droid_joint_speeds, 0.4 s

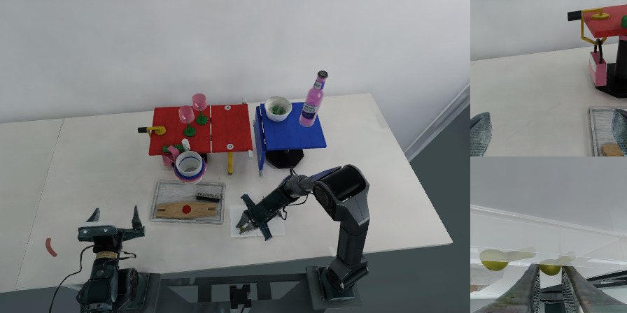R joints 27 114 -41 72 51 32, 170 -36 19, -30 65 -70, -91 -42 0, 19. L joints 9 1 2 6 19 3, 181 324 172, 97 9 -24, 7 -99 -10, 100. Camera -123 11 916, 54 -3 -84, -4 -100 1

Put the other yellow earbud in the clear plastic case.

[-0.06, -0.07, 0.00, -0.10, 0.05, 0.08, 0.66, -0.71, 1.38, -0.01, -0.43, -0.90, -0.16, 0.00]
